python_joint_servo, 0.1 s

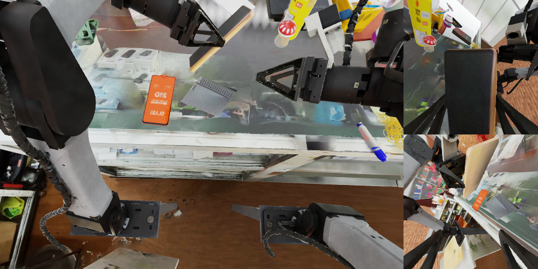R joints -4 69 51 -39 -62 1, 269 -99 218, 31 86 -40, 43 -50 -75, 93. L joints -11 120 106 -73 64 49, 377 5 206, -14 -89 -44, -83 -13 53, 79. Camera 50 20 556, 30 1 -95, 4 -100 0
right.servo_j([-0.069, 1.207, 0.883, -0.676, -1.080, 0.015])
right.gripper.move(0.093)
left.servo_j([-0.191, 2.087, 1.855, -1.275, 1.119, 0.863])
left.gripper.move(0.079)

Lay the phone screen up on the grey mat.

right.servo_j([-0.075, 1.237, 0.855, -0.757, -1.108, 0.013])
left.servo_j([-0.226, 2.190, 1.943, -1.409, 0.980, 1.127])
left.gripper.move(0.065)
